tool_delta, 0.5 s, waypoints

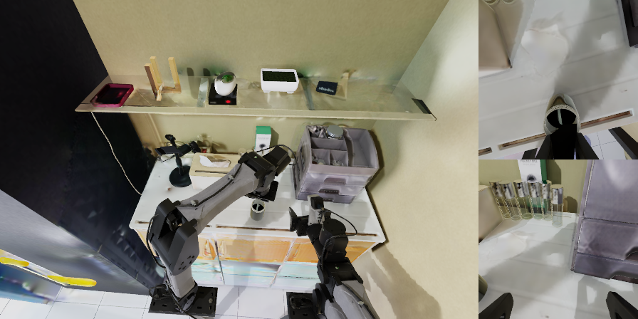R 232 679 360, -14 31 94, 99 0 14, 88. L 79 636 392, 10 95 31, 96 0 -29, 21. Camera 774, 0 75 66, 100 -1 0

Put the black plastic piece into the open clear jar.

R500500500500500500499 L489500512501495501495
